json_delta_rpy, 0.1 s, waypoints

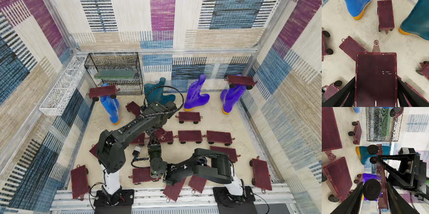R 252 99 156, 100 9 0, 0 2 100, 49. L 324 113 173, 37 30 -88, 65 -76 1, 75. Camera -114 57 879, 63 0 -78, -2 -100 -2

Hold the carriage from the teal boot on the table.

{"right": {"position": {"x": 0.0, "y": 0.8, "z": 0.5}, "rotation": {"roll": -0.5, "pitch": 0.0, "yaw": -0.1}, "grip": 0.72}, "left": {"position": {"x": 0.2, "y": 0.6, "z": 1.3}, "rotation": {"roll": 0.0, "pitch": -0.3, "yaw": 0.4}, "grip": 0.71}}
